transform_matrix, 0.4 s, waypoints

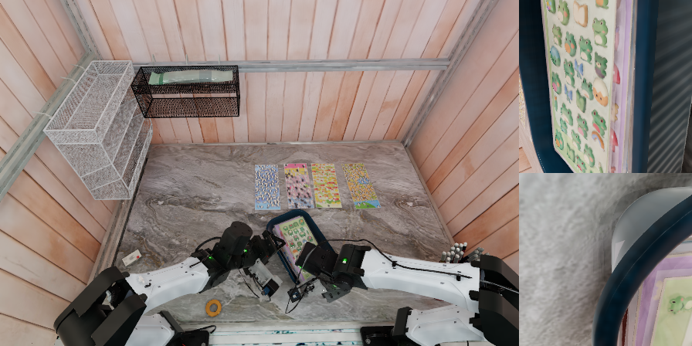R 147 -114 66, 24 1 -97, 89 39 23, 29. L 221 25 97, 34 -73 -59, -25 53 -81, 88. Camera -108 68 874, 63 -1 -78, -2 -100 -1
right matrix: -0.381 0.892 0.242 0.147 0.920 0.391 0.008 -0.114 -0.087 0.225 -0.970 0.066; gripper: 0.029
left matrix: -0.906 -0.249 0.342 0.221 -0.423 0.534 -0.732 0.025 0.000 -0.808 -0.590 0.097; gripper: 0.088

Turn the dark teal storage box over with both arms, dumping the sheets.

right matrix: -0.399 0.882 0.250 0.148 0.912 0.409 0.011 -0.113 -0.093 0.232 -0.968 0.065; gripper: 0.000
left matrix: -0.906 -0.250 0.341 0.221 -0.423 0.535 -0.731 0.025 0.001 -0.807 -0.591 0.097; gripper: 0.089
